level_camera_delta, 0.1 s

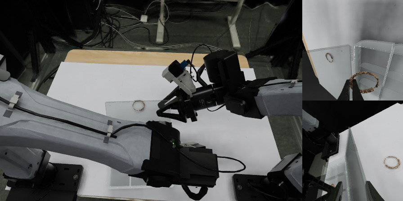R 21 447 257, -92 39 -5, 14 45 88, 37. L 1 490 173, -2 84 54, -1 54 -84, 6. Camera 579, -2 84 54, 100 2 0

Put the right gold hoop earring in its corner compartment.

R500500500500500500499 L506504497500499499494
